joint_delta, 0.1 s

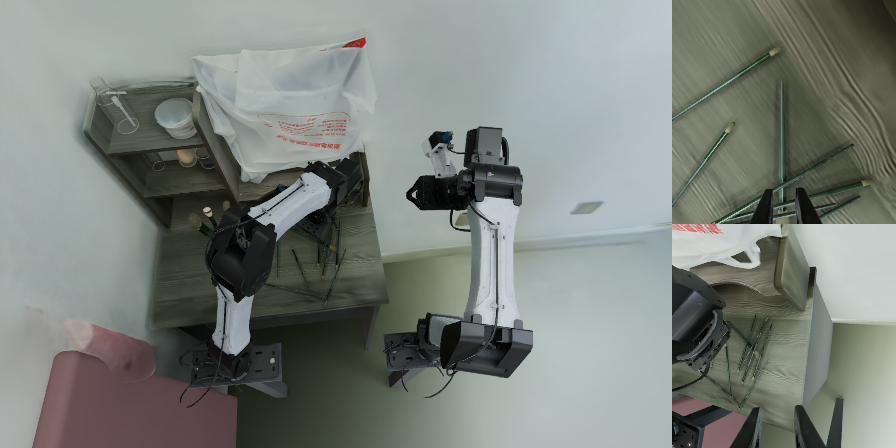R joints -13 70 80 -75 -31 -9, 268 -200 270, 47 43 -77, 16 -90 -40, 23. L joints -40 116 91 -69 -18 -97, 319 33 78, 17 28 -95, 84 -55 -1, 16. Camera -152 -14 965, 47 -2 -88, -8 -100 -2

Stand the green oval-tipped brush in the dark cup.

R500500500500500500501 L495505460544506494499
